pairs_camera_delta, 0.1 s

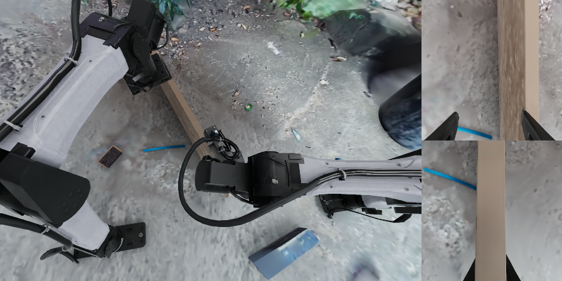R 12 63 512, -34 -12 93, 87 -43 26, 21. L -180 -177 526, -17 -7 98, 88 -45 12, 68. Camera 632, 8 -35 -93

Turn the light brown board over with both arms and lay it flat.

R: position x=-5 y=-6 z=+2 rotation rx=+3.4 ry=-0.3 rz=+0.9 grip=-21 | L: position x=+21 y=-17 z=+11 rotation rx=-0.6 ry=-4.5 rz=+0.6 grip=-1
